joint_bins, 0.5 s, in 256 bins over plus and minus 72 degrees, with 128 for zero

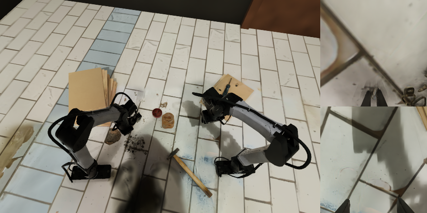R joints 34 79 64 -65 4 21, 227 -242 142, 18 5 -98, 22 -98 -1, 52. L joints -36 100 54 -45 1 16, 226 215 13, 0 -1 -100, -78 -62 0, 6. Camera -185 41 991, 51 -3 -86, -4 -100 1

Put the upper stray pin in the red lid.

192 131 121 135 132 161 145 126 127 145 128 137 148 0
